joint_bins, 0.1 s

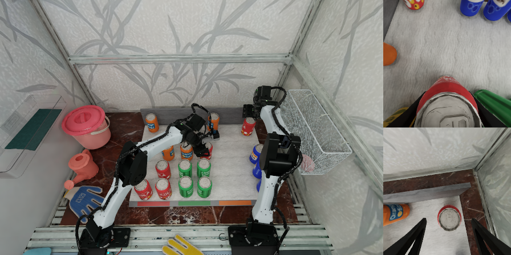R joints -8 121 108 -39 0 0, 552 -389 176, 61 -9 -78, -15 -99 -1, 80. L joints -43 139 122 -46 19 30, 384 -131 87, 10 -53 -84, -98 -20 1, 66. Camera -130 -57 877, 64 0 -77, -1 -100 -1

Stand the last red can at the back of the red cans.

128 128 128 128 128 128 218 128 125 130 128 129 128 136
